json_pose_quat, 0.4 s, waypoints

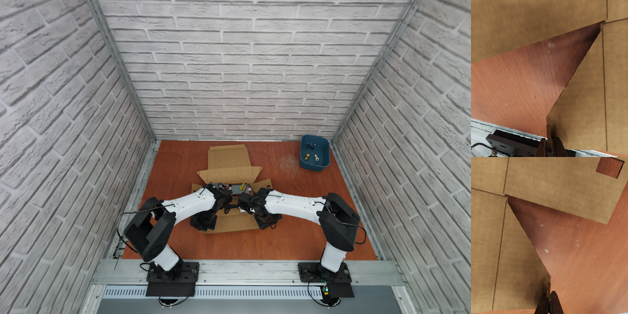R 191 -104 68, 14 -34 -93, 36 -86 37, 3. L 157 213 68, -11 38 -92, -17 -92 -36, 3. Camera -124 64 901, 63 -1 -78, 0 -100 1
{"right": {"position": [0.191, -0.104, 0.068], "rotation": [0.183, 0.963, 0.192, 0.038], "gripper": 0.003}, "left": {"position": [0.157, 0.213, 0.068], "rotation": [0.189, -0.977, 0.071, 0.071], "gripper": 0.003}}

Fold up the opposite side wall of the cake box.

{"right": {"position": [0.195, -0.102, 0.069], "rotation": [0.180, 0.964, 0.190, 0.047], "gripper": 0.022}, "left": {"position": [0.165, 0.213, 0.071], "rotation": [0.198, -0.975, 0.087, 0.057], "gripper": 0.022}}
